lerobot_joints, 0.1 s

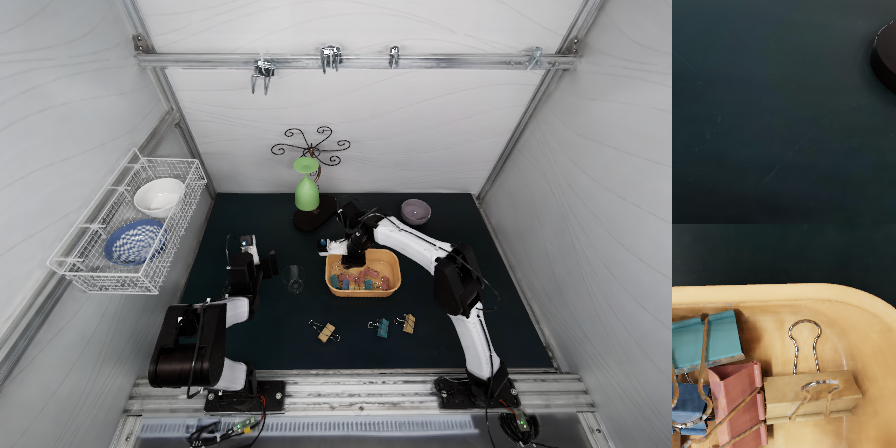R joints 40 128 113 -59 -6 -48, 369 31 92, 13 26 -96, 99 -3 13, 37. L joints 1 83 23 35 -2 -5, 382 319 102, 91 5 -42, 8 -99 7, 88. Camera -133 78 880, 64 -1 -77, -1 -100 1
{"right_j1.pos": 40.0, "right_j2.pos": 127.9, "right_j3.pos": 112.9, "right_j4.pos": -58.9, "right_j5.pos": -6.2, "right_j6.pos": -47.9, "right_grip.pos": 42, "left_j1.pos": 1.0, "left_j2.pos": 82.9, "left_j3.pos": 23.0, "left_j4.pos": 34.8, "left_j5.pos": -1.9, "left_j6.pos": -5.1, "left_grip.pos": 100}

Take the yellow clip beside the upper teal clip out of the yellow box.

{"right_j1.pos": 39.5, "right_j2.pos": 128.5, "right_j3.pos": 114.5, "right_j4.pos": -58.2, "right_j5.pos": -6.6, "right_j6.pos": -47.9, "right_grip.pos": 42, "left_j1.pos": 1.0, "left_j2.pos": 82.9, "left_j3.pos": 23.0, "left_j4.pos": 34.8, "left_j5.pos": -1.9, "left_j6.pos": -5.1, "left_grip.pos": 100}
